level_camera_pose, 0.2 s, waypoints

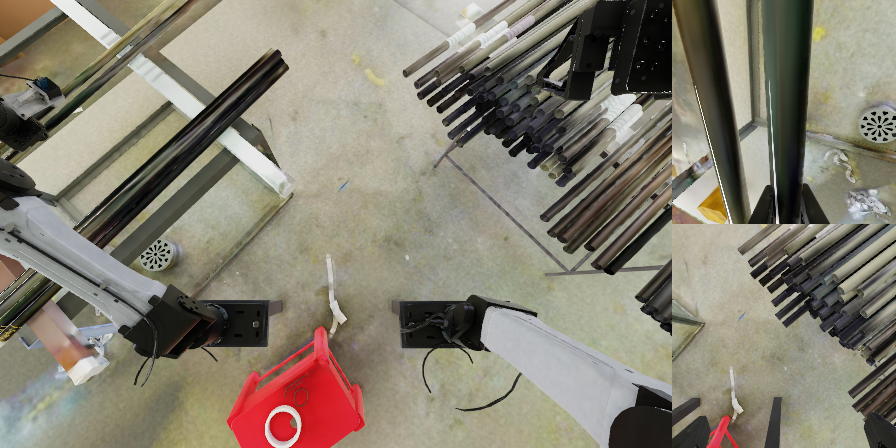R 261 238 210, -1 89 46, 100 1 0, 95. L -679 539 339, -32 91 26, 71 41 -57, 17. Camera 539, -1 97 23, 100 1 0
R565559303499589546600501500095 L330635335468591526571541443017

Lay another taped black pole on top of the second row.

L333620335467591527571542443000
